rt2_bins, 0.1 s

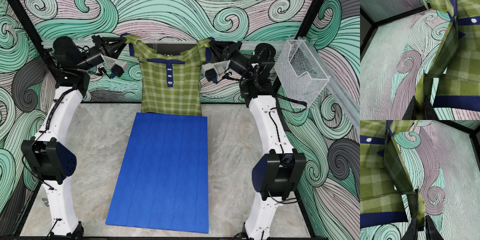R 526 -165 514, 65 74 19, -32 3 95, 11. L 549 139 512, 52 -83 20, 30 -4 -95, 11. Camera -117 -55 885, 64 0 -77, 0 -100 1

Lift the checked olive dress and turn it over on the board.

0 128 128 128 128 128 128 255 128 128 128 128 128 128 255
